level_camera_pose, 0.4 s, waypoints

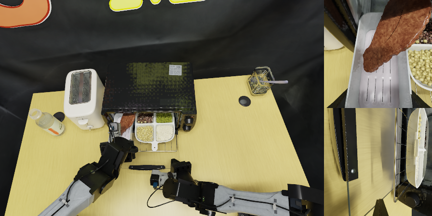R 35 768 142, -31 61 73, 0 -77 64, 1. L -169 725 204, -3 73 68, 100 -1 6, 72. Camera 835, -1 90 44, 100 1 0
R509692285469561573500423564001 L458681301497573568600499506072

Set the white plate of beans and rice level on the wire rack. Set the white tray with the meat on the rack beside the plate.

L457686303497574567600500504058
